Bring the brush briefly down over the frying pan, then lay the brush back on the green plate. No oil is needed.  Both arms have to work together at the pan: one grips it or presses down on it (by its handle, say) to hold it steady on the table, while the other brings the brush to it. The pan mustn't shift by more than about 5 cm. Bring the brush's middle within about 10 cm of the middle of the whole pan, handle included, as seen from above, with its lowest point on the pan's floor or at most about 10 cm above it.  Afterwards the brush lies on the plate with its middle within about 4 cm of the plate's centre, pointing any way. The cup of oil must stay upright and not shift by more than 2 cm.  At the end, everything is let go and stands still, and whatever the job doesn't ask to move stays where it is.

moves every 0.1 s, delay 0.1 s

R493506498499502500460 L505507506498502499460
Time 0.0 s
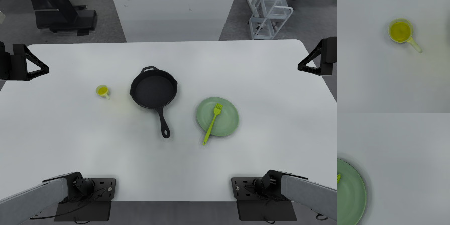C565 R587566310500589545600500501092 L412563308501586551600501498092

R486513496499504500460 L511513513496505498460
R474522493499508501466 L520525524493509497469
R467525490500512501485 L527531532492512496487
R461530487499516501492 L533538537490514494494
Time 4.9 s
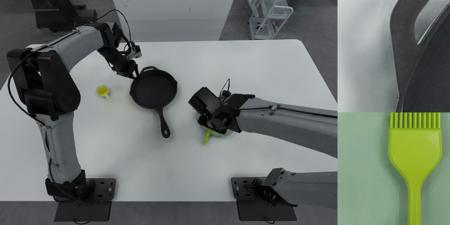C565 R540636303515594531590500456039 L455633356535594502582470452040

R507508498 L502512495
R507506498 L501510495497499502500
R507504498 L500507496498499502500
R507504498 L499507496
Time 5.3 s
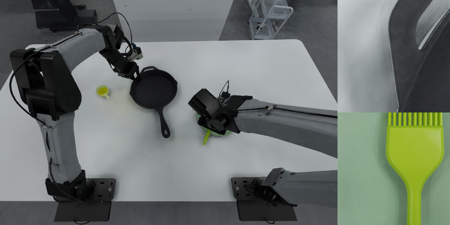C565 R540638303515594531590500456039 L456636355535594502582470452040

R506503499 L499504497
R506503499 L498504497
R505503499 L499504497
R503502498 L499503498
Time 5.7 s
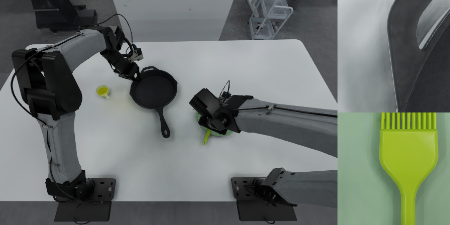C565 R541638303516594530590499456039 L456636355535594501583470453040

R501501499
hold
L499498501
L499498501
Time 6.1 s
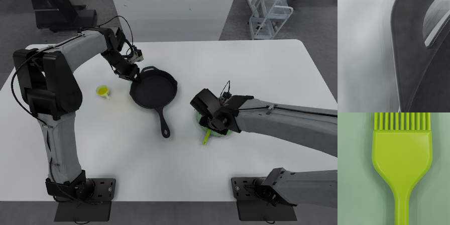C565 R542639302516594529590498456039 L456637354534594500583470453040

L500498501
L500498501
L500498501
L500498501
L500498501
L500498501
L500498501
L500498501
L500498501
L500498501
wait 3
R500500500501500500461 L500498501500500499460
R499500500501500500461 L500498501500500499460
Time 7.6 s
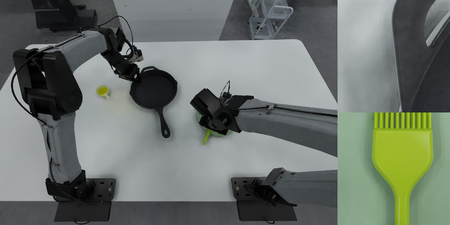C565 R542639302516594529590498456027 L456637354534594500583471453027

R500500500500500500485 L500498501500500499486
R500500500500500500492 L500499501501500500495
R499500500501500500492 L500499501501500500495
R500500500501500500492 L499499501500500500495
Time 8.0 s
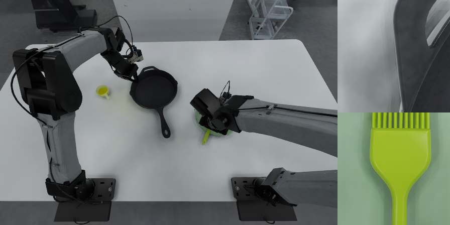C565 R542639302516594529590498456009 L456637354535594500583470453006

R499497502
R498493504
R497479506
R495464508
R484445516503499503492
R475431520504497505492
